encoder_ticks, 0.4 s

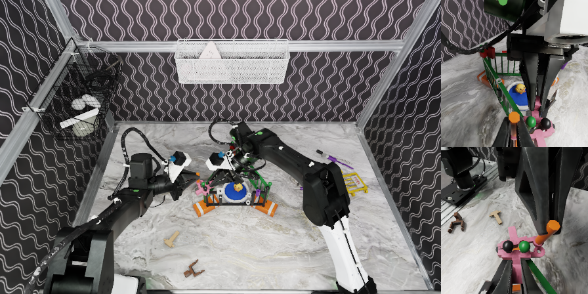R joints 34 134 117 -60 -60 -74, 328 90 151, -37 79 -48, 90 43 0, 10. L joints -4 81 40 8 54 23, 336 145 173, 44 -83 -33, -87 -49 7, 9. Camera -125 56 891, 63 1 -78, 0 -100 -1
2436,3569,3385,1368,1360,1209,10,2005,2965,2500,2136,2657,2310,9

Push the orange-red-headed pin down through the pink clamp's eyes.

2437,3567,3385,1365,1365,1208,0,2000,2959,2511,2174,2678,2311,0
